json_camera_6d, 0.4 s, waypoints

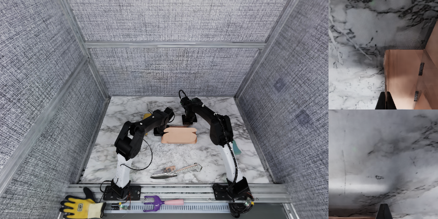R 176 115 1019, 1 62 78, 100 -4 2, 0. L -19 177 949, -2 56 83, 100 1 1, 2. Camera 881, 0 -64 -77
{"right": {"position": [0.176, 0.115, 1.019], "rotation": [-0.047, -0.783, 0.620, 0.999, -0.043, 0.021], "gripper": 0.000}, "left": {"position": [-0.019, 0.177, 0.949], "rotation": [0.003, -0.829, 0.559, 1.000, 0.013, 0.014], "gripper": 0.002}}

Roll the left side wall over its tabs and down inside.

{"right": {"position": [0.168, 0.108, 0.999], "rotation": [-0.055, -0.952, 0.302, 0.998, -0.045, 0.040], "gripper": 0.000}, "left": {"position": [-0.020, 0.171, 0.954], "rotation": [-0.032, -0.842, 0.539, 0.999, -0.020, 0.029], "gripper": 0.000}}
